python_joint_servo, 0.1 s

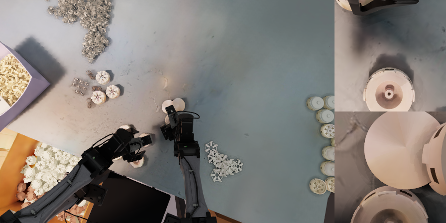R joints 23 118 80 -22 -12 -19, 433 -21 24, 33 39 -86, 71 -70 -4, 86. L joints -24 83 49 -26 15 23, 297 80 76, 33 -42 -85, -78 -63 1, 82. Camera 383 -11 897, 9 4 -99, 36 -93 0
right.servo_j([0.406, 2.066, 1.392, -0.393, -0.216, -0.334])
right.gripper.move(0.086)
left.servo_j([-0.411, 1.453, 0.853, -0.454, 0.263, 0.406])
left.gripper.move(0.082)

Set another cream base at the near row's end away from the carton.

right.servo_j([0.411, 2.094, 1.407, -0.373, -0.201, -0.318])
right.gripper.move(0.085)
left.gripper.move(0.083)
